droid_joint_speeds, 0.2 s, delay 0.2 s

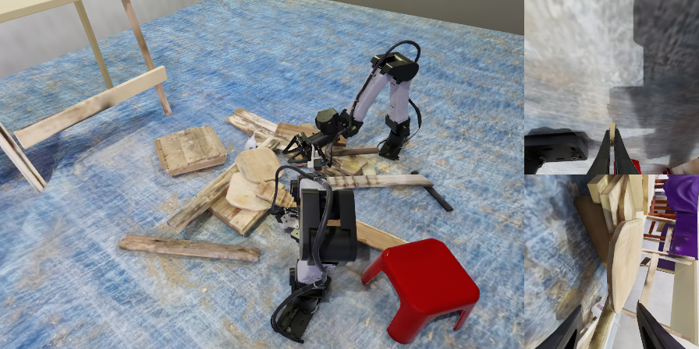R joints 55 108 44 41 5 -93, 293 -12 87, 59 71 -38, 18 34 92, 55. L joints -59 75 37 -57 9 -53, 61 251 31, -16 -1 -99, -9 -100 2, 2. Camera -99 756 844, 39 -59 -70, -83 -55 0

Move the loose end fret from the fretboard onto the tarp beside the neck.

[0.00, 0.00, 0.00, 0.00, 0.00, 0.00, 0.39, -0.01, 0.02, 0.00, 0.01, 0.00, 0.00, 1.00]
